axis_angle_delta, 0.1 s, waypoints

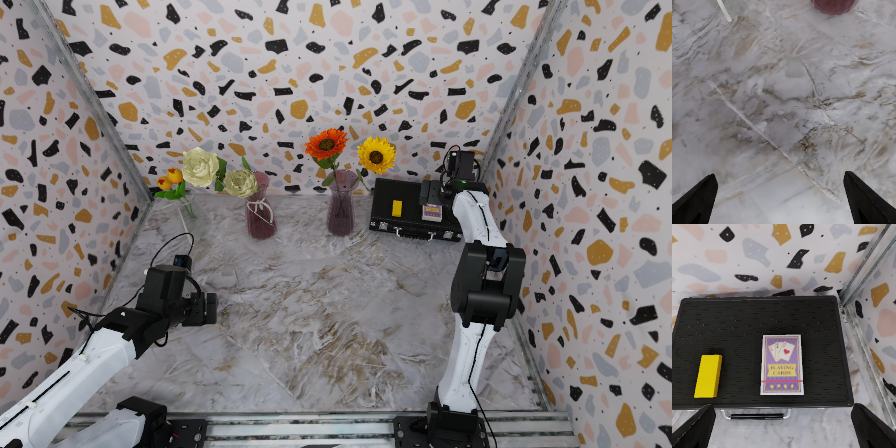R 571 -389 194, 70 -13 -70, -18 -98 0, 98. L 269 263 123, 64 1 -77, 1 -100 0, 97. Camera -132 -60 888, 65 -2 -76, -1 -100 2

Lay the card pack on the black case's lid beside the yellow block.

right position: 0.0 0.2 0.3; rotation: -0.54 -0.55 0.64 0.8; gripper: 9.8
left position: 0.0 0.0 0.1; rotation: 0.93 0.30 0.19 0.3; gripper: 9.8
